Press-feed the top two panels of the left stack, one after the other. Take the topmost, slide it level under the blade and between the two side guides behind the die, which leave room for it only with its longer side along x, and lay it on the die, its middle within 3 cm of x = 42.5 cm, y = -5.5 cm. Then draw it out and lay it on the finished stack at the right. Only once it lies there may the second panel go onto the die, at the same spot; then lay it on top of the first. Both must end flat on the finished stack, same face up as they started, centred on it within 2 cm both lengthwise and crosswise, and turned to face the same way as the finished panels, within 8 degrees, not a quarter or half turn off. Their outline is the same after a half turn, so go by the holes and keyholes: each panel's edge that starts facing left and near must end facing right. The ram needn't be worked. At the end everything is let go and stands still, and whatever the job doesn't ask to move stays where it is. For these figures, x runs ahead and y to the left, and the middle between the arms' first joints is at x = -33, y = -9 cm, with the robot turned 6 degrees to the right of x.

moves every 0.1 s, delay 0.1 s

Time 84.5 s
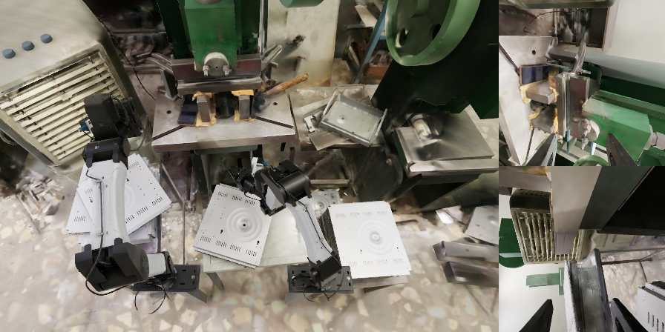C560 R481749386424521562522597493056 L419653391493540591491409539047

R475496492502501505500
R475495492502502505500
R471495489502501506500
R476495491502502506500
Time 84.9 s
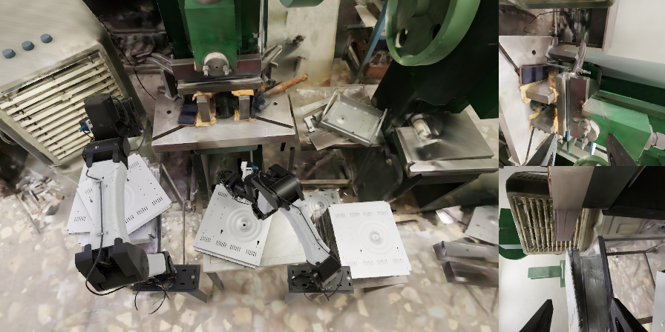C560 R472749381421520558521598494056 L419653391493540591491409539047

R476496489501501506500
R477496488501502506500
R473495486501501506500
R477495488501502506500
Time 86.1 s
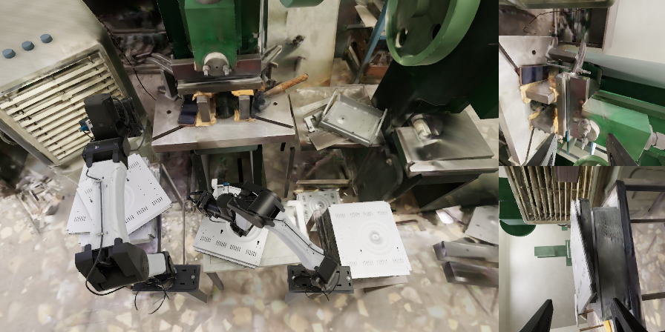C560 R443749356411516543515599496056 L419653391493540591491409539047

R482502488501502507500
R483505493501502507500
R481508493501502507500
R488505496500503506500
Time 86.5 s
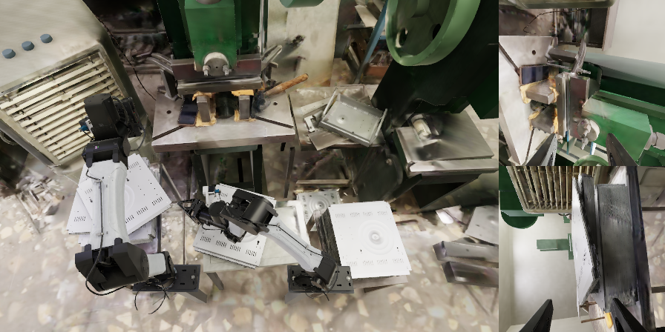C560 R436752349409514539513599497056 L419653391493540591491409539047

R489503497500503507500
R491503501501504507500
R492505504501504507500
R494506502501504506500
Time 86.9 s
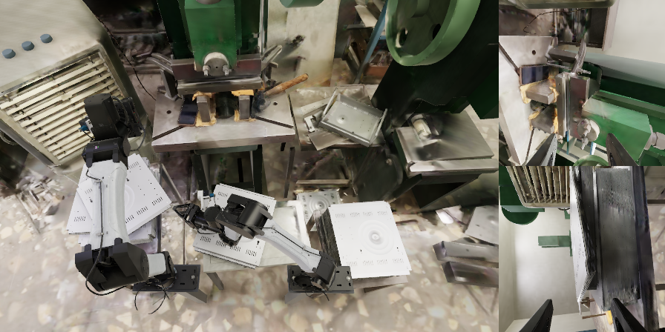C560 R432754347408511537511599497056 L419653391493540591491409539047

R496504502500504506500
R497501503500504506500
R497500504501504506500
R497501504501504506500
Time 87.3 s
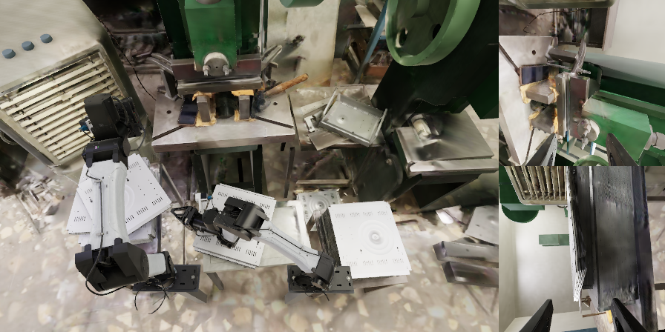C560 R430756345407511536510599498056 L419653391493540591491409539047

R497503503501504506500
R499502503500504505500
R501500504500504505500
R502497505500505505500
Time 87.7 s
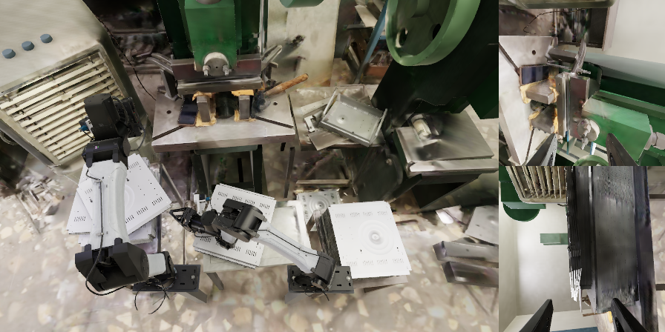C560 R428758345407509535509600498056 L419653391493540591491409539047

R503496506500505505500
R503497506500505504500
R503497506500505504500
R502498505500504504500
R502498503500503503500
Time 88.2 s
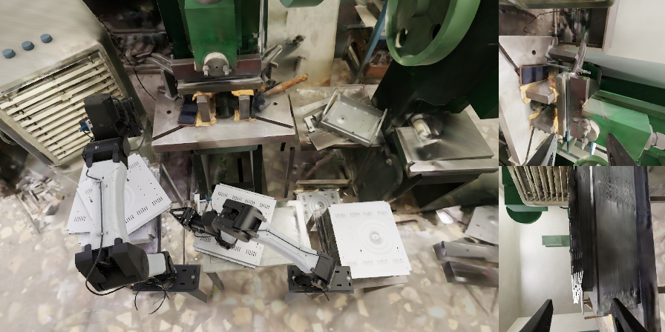C560 R428758346408507538507600498056 L419653391493540591491409539047

R501498501
R500498500
hold
hold
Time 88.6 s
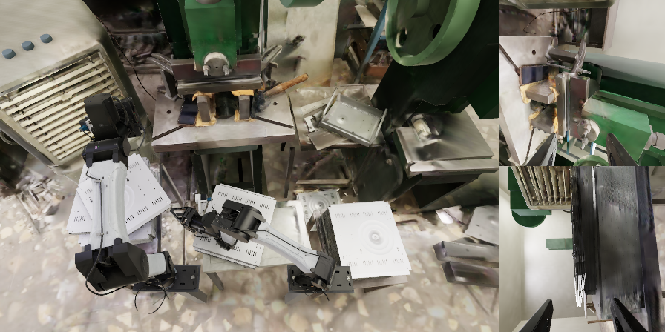C560 R429757346408505540505600498056 L419653391493540591491409539047

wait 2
R494502503
R488502505
R477504510
R471509513499499497500
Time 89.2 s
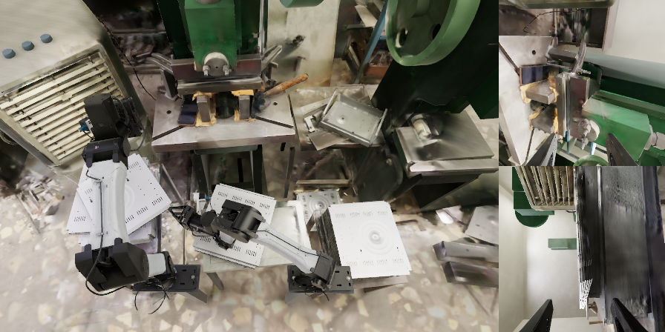C560 R425755348408501540501600500056 L419653391493540591491409539047

R473517511498499496500
R479524509497499494500
R489532503497500494500
R496536500497500494500
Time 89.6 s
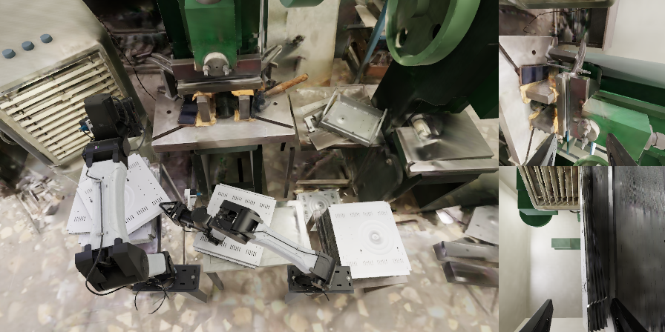C560 R417756352408500539500600500056 L419653391493540591491409539047

R500530498497500495500
R502522499498500496500
R506511498499500497500
R511509496499500497500
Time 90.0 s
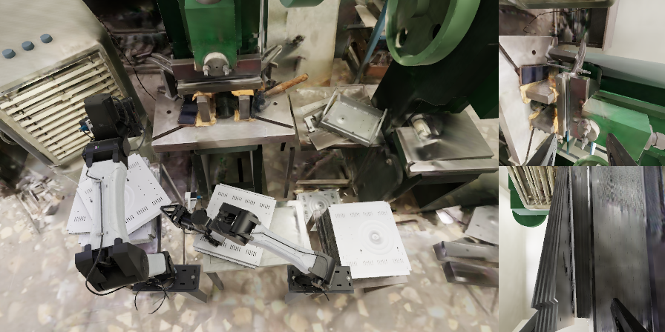C560 R417762351408503539503600499056 L419653391493540591491409539047

R518509493499500497500
R523509491499500497500
R523508491498500496500
R520508493498500495500
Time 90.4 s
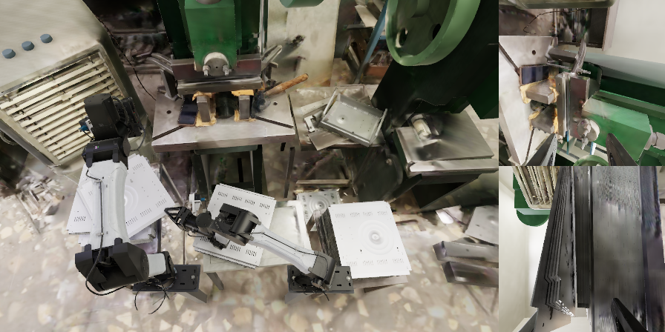C560 R423763348408500539500600500057 L419653391493540591491409539047

R513506497498500495500
R508504499498500495500
R504498501498500495482
R502492501498500496482
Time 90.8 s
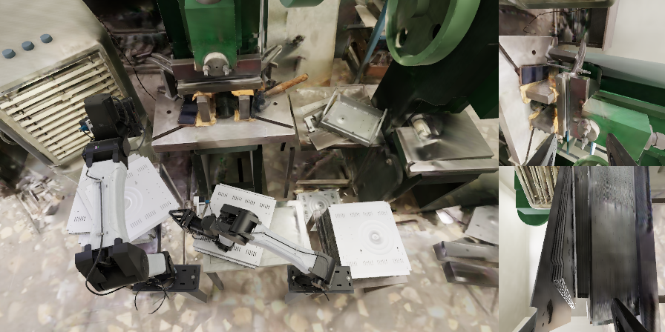C560 R426762346408499539500600501049 L419653391493540591491409539047

R501490502498500496475
R501488503498500496485
R501486503498500496478
R500485503498500497485
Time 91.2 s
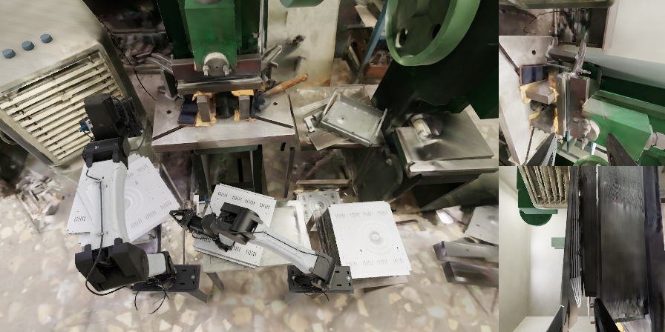C560 R426758346408500539500600500018 L419653391493540591491409539047

R499487503499500497482
R499490504499500498489
R500492504
R500493504498500497500
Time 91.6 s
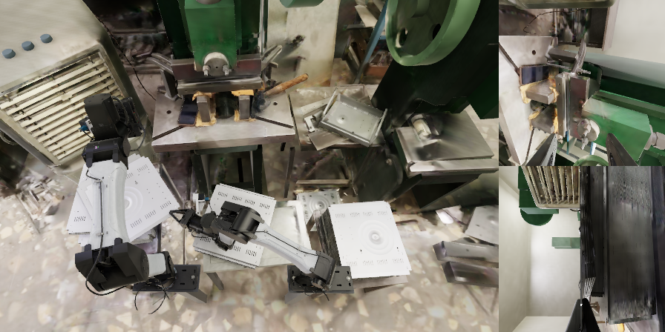C560 R426755346408499539499600501002 L419653391493540591491409539047

R500479503498500498500
R499466503499500499498
R498449504
R497435505
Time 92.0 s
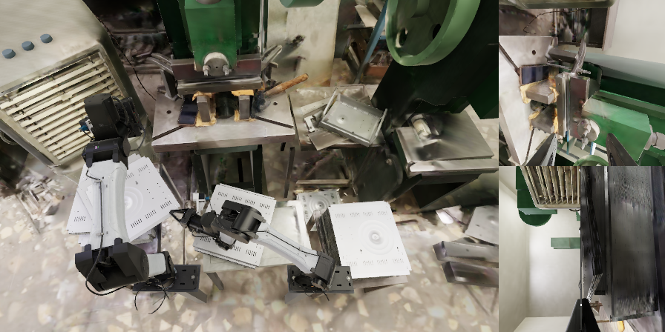C560 R427751346408503539502600499002 L419653391493540591491409539047

R496423505502500503498
R496413506503500506498
R496424506505500508498
R496424506506500511498
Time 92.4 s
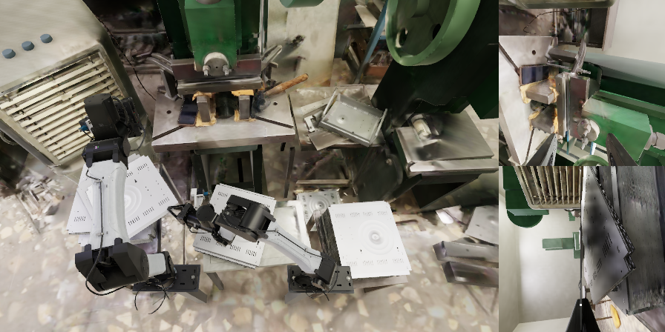C560 R427742346409512539511599494002 L419653391493540591491409539047

R496423505507500513498
R496428504507500513498
R496430505508500514498
R495433506509500516498
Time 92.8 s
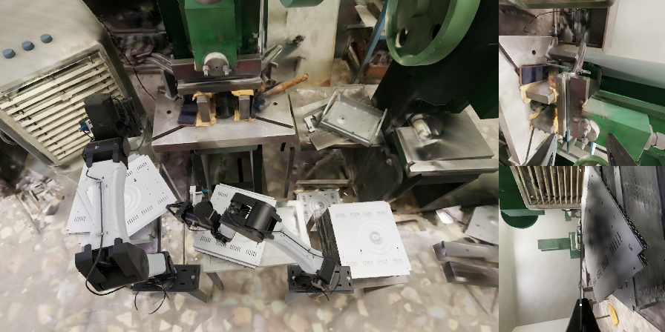C560 R427738346409515539513599493002 L419653391493540591491409539047

R496436506509500516498
R496436506509500516498
R496435505509500516498
R495437504509499516498
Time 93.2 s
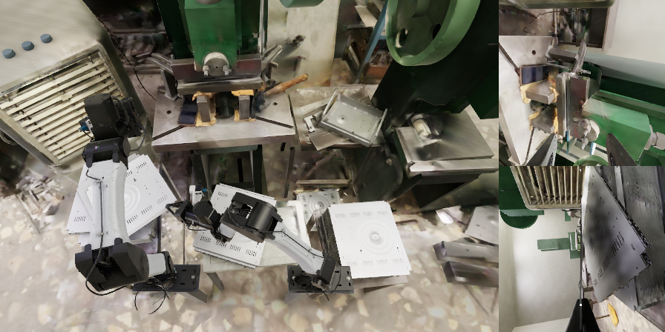C560 R427737346409514539513599493002 L419653391493540591491409539047

R496443503508499515498
R497457502507499512498
R499473501505500509498
R499487500503500505498
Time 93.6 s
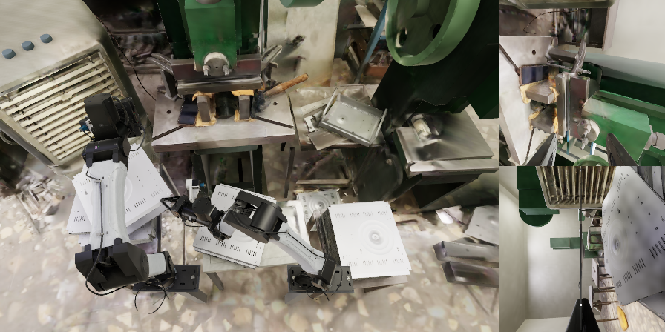C560 R426724346408502539502600499002 L419653391493540591491409539047

R500496501
hold
hold
hold
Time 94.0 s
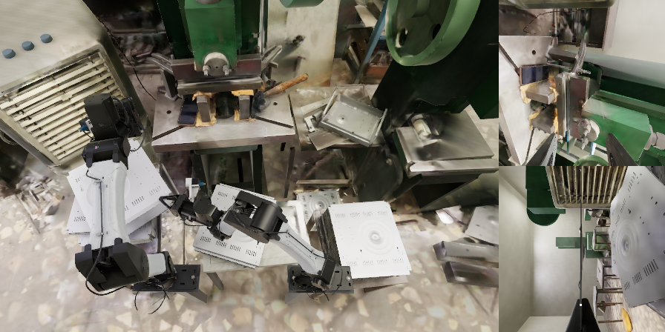C560 R426722346408499539500600500002 L419653391493540591491409539047

R500502501
R500502501
R500502501
R500502501
R500502501
R500502501
R499502500
R499502500
R499502500
R503499503
R507496507500501500498
R517489515500504500498
R526482522500506499498
R526480519500506499498
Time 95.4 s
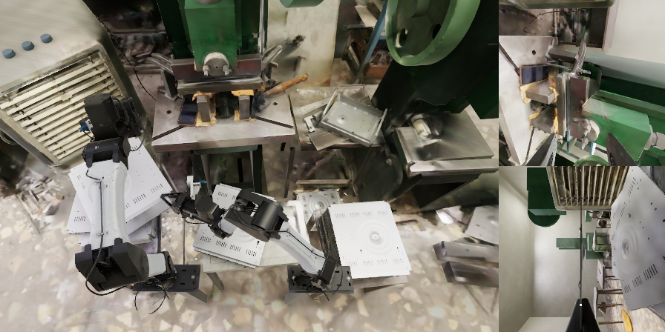C560 R429722350409500541500600500002 L419653391493540591491409539047

R529475519500506500498
R530474518501506500498
R534478518500506498498
R527486513499505498498
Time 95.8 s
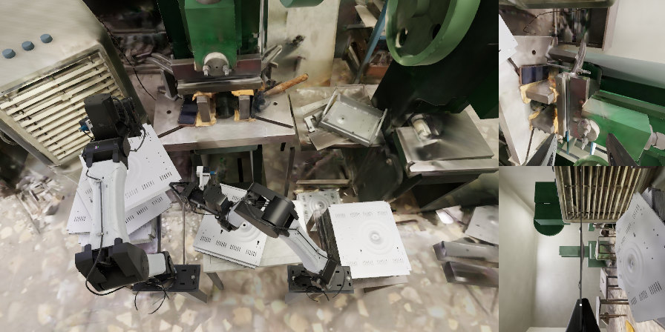C560 R438713358412497547497600502002 L419653391493540591491409539047

R529488512498505497498
R531489511498505497498
R536489512497506496498
R529491510498505497498
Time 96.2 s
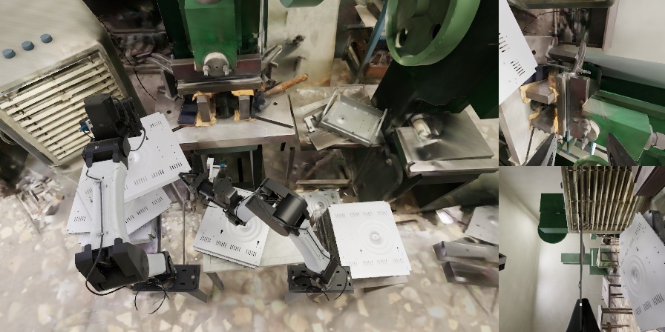C560 R447707364415497553497600502002 L419653391493540591491409539047

R532490510498506497498
R534491508498506497498
R540491508497506496498
R532494507498505497498
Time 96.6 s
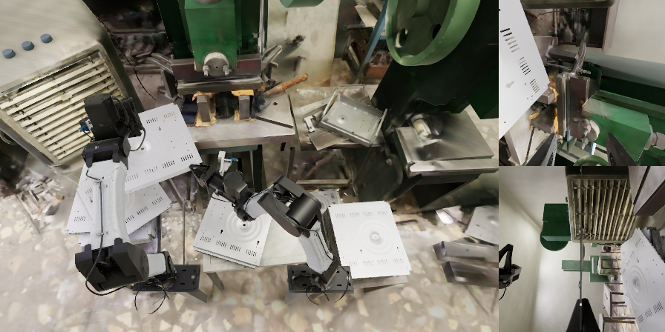C560 R457702369419496558497600503002 L419653391493540591491409539047

R533494506498506497498
R535496503498506497498
R541496502497506496498
R533498502497505497498
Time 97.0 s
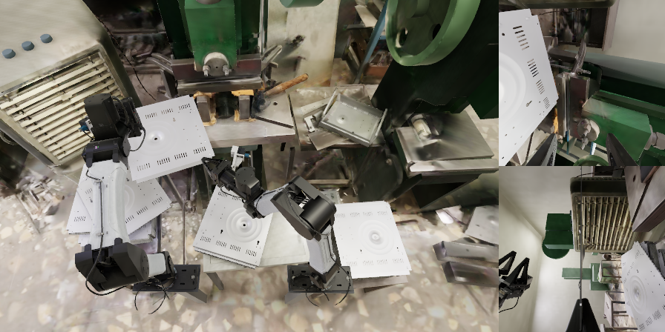C560 R466698372422496563498600503002 L419653391493540591491409539047

R535498503498506497498
R537501500498506497498
R543503498497507496498
R533504499497506497498
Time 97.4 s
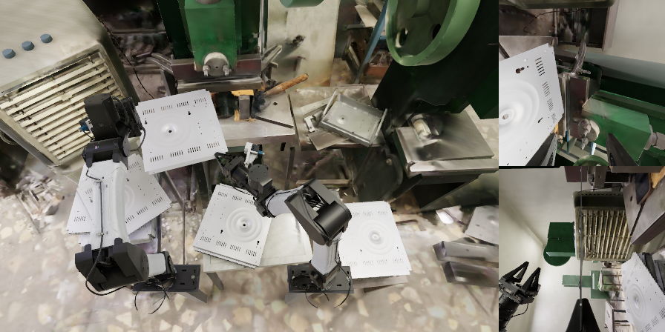C560 R480694374428496569498600504002 L419653391493540591491409539047

R534503498497506497498
R536505495497506497498
R540508493496507497498
R534508495496506497498
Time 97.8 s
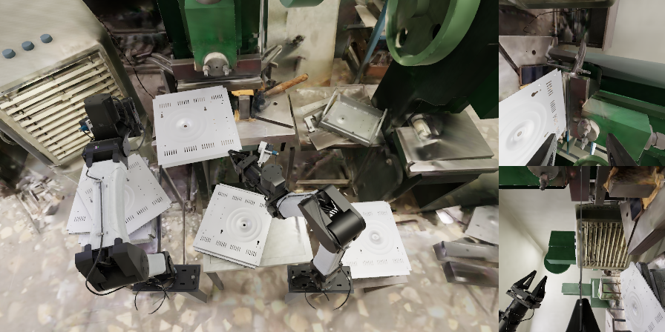C560 R491692375433496574499600504002 L419653391493540591491409539047

R528509495497506498498
R524511493496505497498
R522513492496504497498
R520510494497504498498
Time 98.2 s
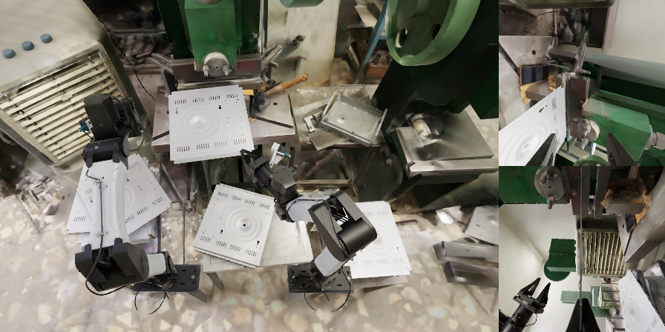C560 R499692375437496577499600504002 L419653391493540591491409539047

R517509495497503498498
R514509494497502498498
R512509493497502498498
R511510493497502498498
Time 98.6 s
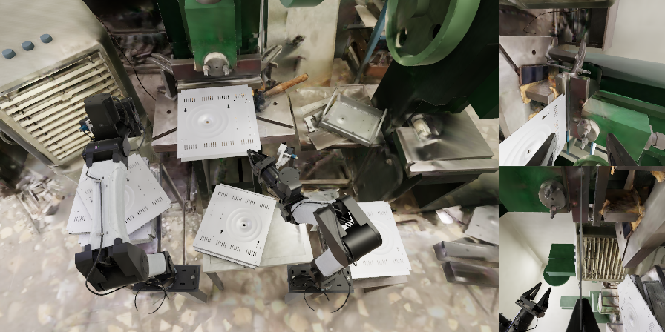C560 R504691375440496580499600505002 L419653391493540591491409539047

R510511493497501498498
R511512493496502498498
R508511494497501498498
R505510495497501498498
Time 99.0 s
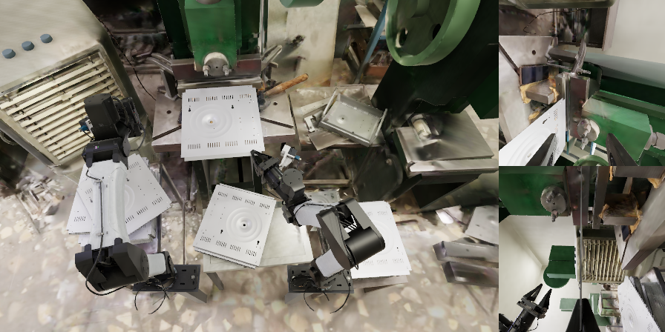C560 R507691374442496581499600504002 L419653391493540591491409539047

R503510495497500498498
R502510495497500498498
R502511495497500498498
R502511495497500498498
R502509496497500498498
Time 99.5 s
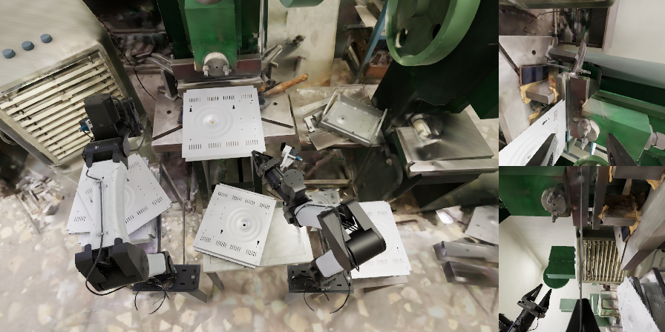C560 R507692373442497581500600504002 L419653391493540591491409539047

R501506498
R500503499
R500502500
R500502500
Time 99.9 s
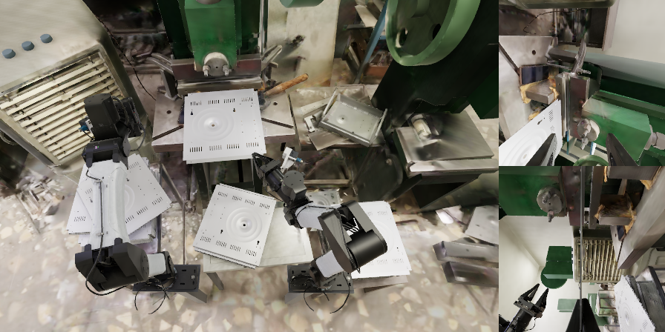C560 R508693373442499581501600502002 L419653391493540591491409539047

hold
hold
hold
hold
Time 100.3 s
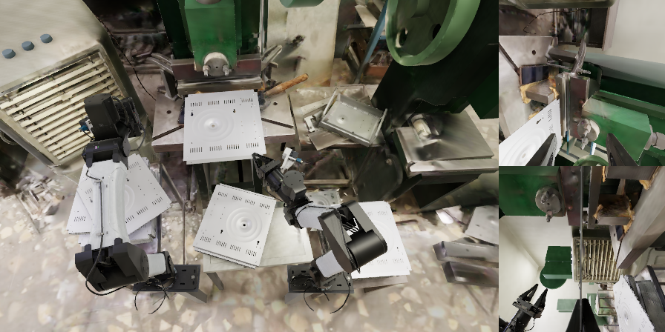C560 R508694373441499581501600502002 L419653391493540591491409539047

hold
R500500504
R500500509
R499500520
R498500531
R496501541
R495501544
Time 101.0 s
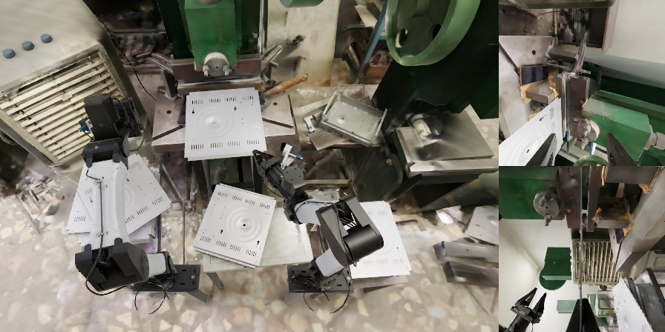C560 R508694379442500582502600501002 L419653391493540591491409539047

R495504537499499501498
R495507531
R495512522498499501498
R495516518497499501498
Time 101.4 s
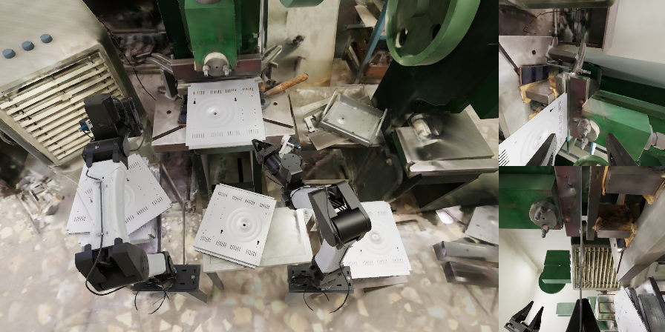C560 R508696389442500582502600501002 L419653391493540591491409539047

R495513517497499501498
R496507519
R496505522
R497504525
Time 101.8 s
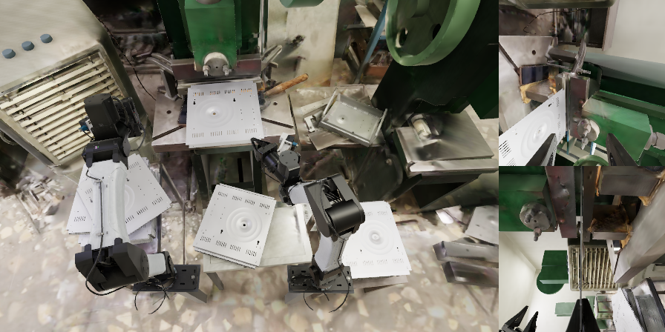C560 R507698393442502581502600499002 L419653391493540591491409539047

R497503531
R496503536
R496503542
R495505545499499501498
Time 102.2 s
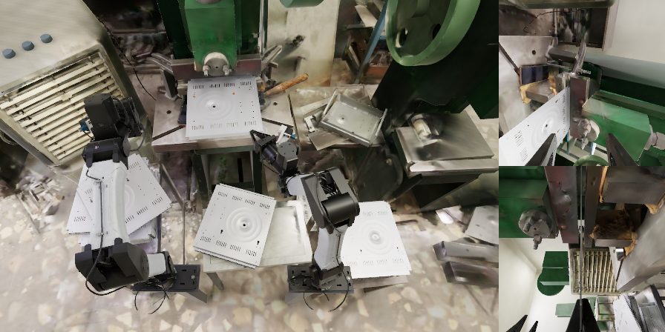C560 R506697403442500582502600501002 L419653391493540591491409539047

R495507547 L504502507501501501500
R495508548 L508504515502501502500
R496510534497499501498 L507505514502501502500
R496510531496499501498 L512509522504500503500
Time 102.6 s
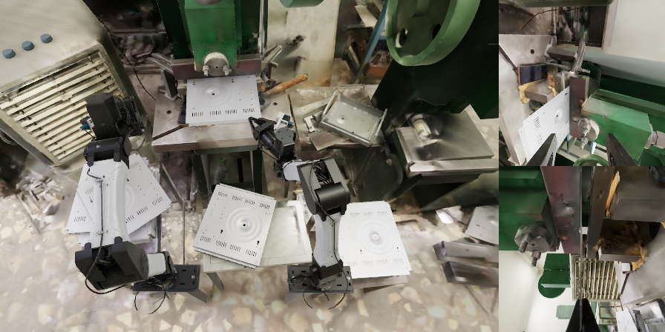C560 R505696417442499582501600503002 L421654393494539592492408539047

R496510530496499500498 L516511528505499504500
R495509535497499501498 L520512534507499505500
R496509534497500501498 L522513535508499505500
R498511532496500501498 L522512532509497505500
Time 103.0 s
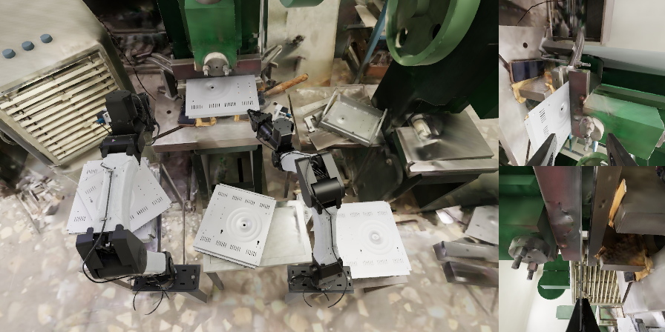C560 R504696425442498581501600503002 L428660402495536593497407536047

R498512531496500500498 L524509531510497505500
R498512524496500501498 L517503523509497504500
R498512518496500501498 L518504521509497503500
R498512513496500501498 L522506519510497502500
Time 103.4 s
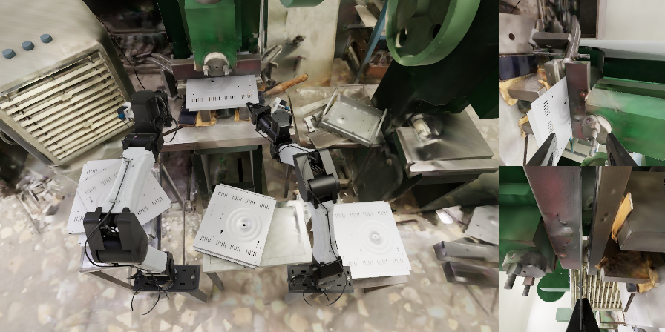C560 R504696432442499582501600502002 L437663410495530595501405531047

R497511513497499501498 L528511521510497502500
R498509512 L523511516508497502500
R498509509 L523510513508497501500
R499509507 L524507511510496501500
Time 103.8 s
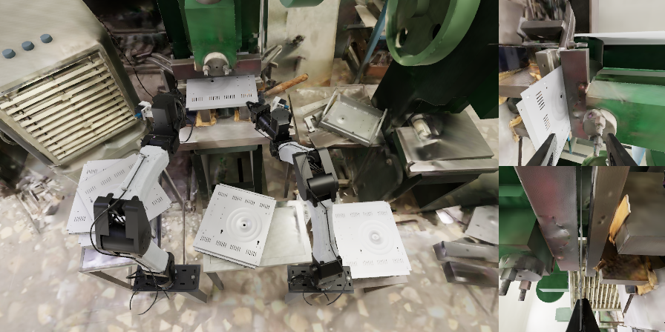C560 R503697434442500581502600501002 L448668415495524597503403525047

R499508507 L531510511510497500500
R498508507 L525511509508497500500
R499510507498500501540 L525513506507497500500
R499510505498500501540 L525511503509496499500
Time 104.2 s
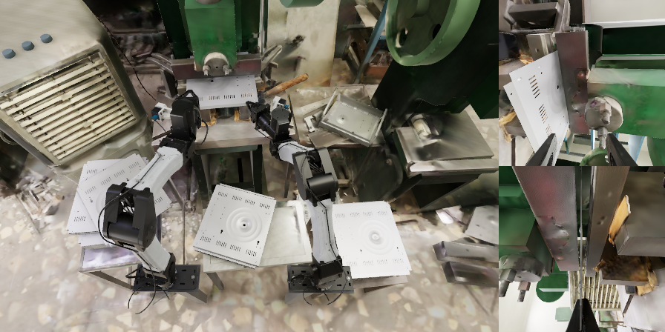C560 R503696435441499581501600502016 L458672418496518598505402518047

R500515502497500500540 L531513501509496499500
R500529501492500499516 L525513501507497499500
R500536501489500498508 L521511498507497498500
R500540501488500498500 L516508497507496498500
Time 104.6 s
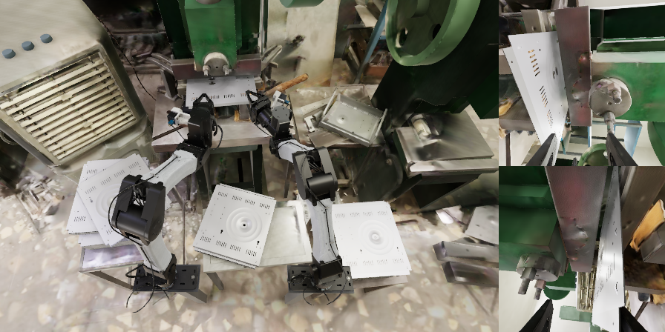C560 R503690435442491581498599510056 L469677418496512599504401512047

R499542501488500498500 L515509496506496498500
R500543501488500498500 L516511496505497498500
R500544501487500498500 L513511496504498499500
R500546502487500497500 L508509497503498499500
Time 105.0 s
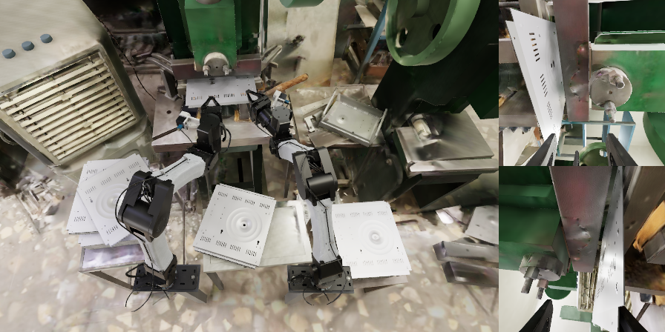C560 R503689435442490581498599511056 L474678417495507600503400507047

R500547502486500497500 L505508498502498499500
R499547502486500497500 L505508497
R499547502486500497500 L506510497501498500500
R499547502486500497500 L507512497
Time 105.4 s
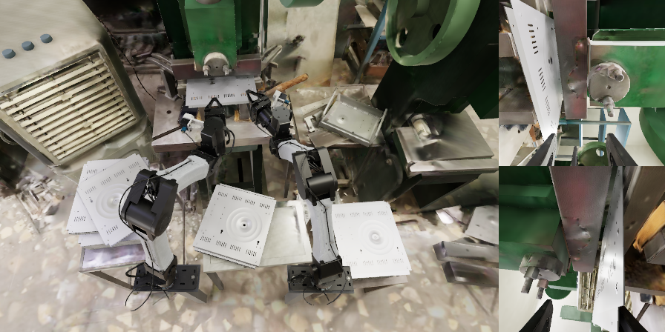C560 R503689435442489580498599512056 L477679416494503600501400503047

R499547501486500497500 L507514497500499500500
R499547501486500497500 L504512498
R499543501487500497500 L501510499
R500536500488500498500 L500509499
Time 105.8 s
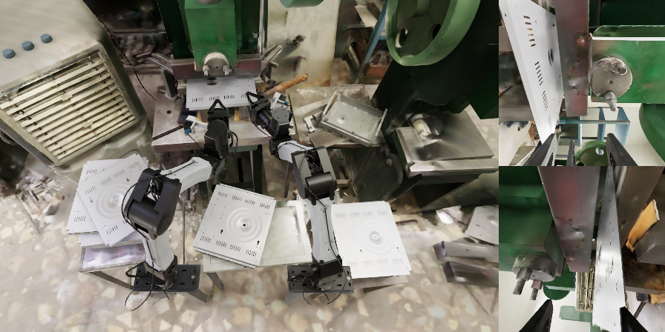C560 R503693436442492581499600509056 L478680415494503600501400503047

R500527499491500498500 L500509499
R500521499493500499500 L500509500
R500515499495500499500 L501509500
R500508500497500499500 L501505500
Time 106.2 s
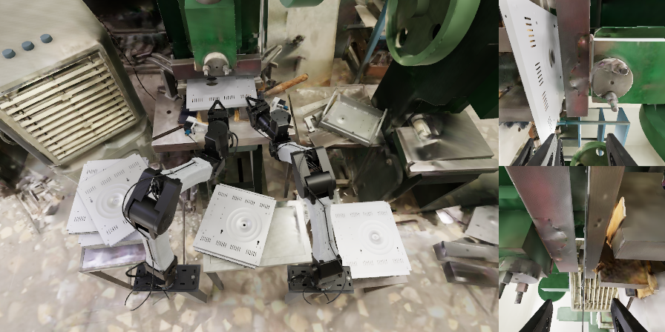C560 R503700435441499581500600501056 L478681415493503600501400503047

R500503500 L500502499
hold
R500498500
R500497500
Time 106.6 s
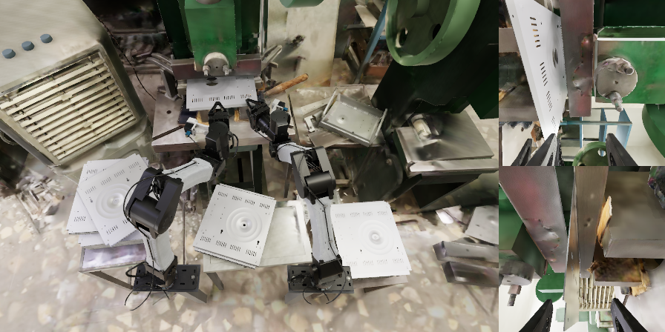C560 R503702435441501581501600499056 L479682415493503600501400503047

R500497500
R500497500
R500497500
R500497500
R500497500
R500497500
R502497496 L500504503
R504496493 L500510505
R510495484 L499523512501499499500
R516487478 L500536517
R515476481505500501500 L500532515
R522464481507498502500 L497526518
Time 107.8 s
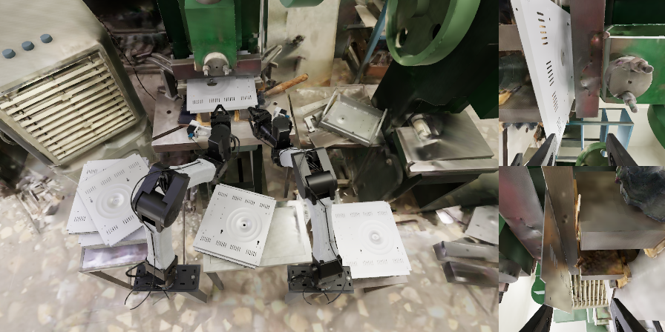C560 R506709430442507581502600493056 L480691418493504600502400505047

R528461479509496503500 L495518522504499497500
R524466481508496503500 L497511520504499497500
R527467484508493504500 L499507523504500497500
R528467484508490504500 L500497525504501497500
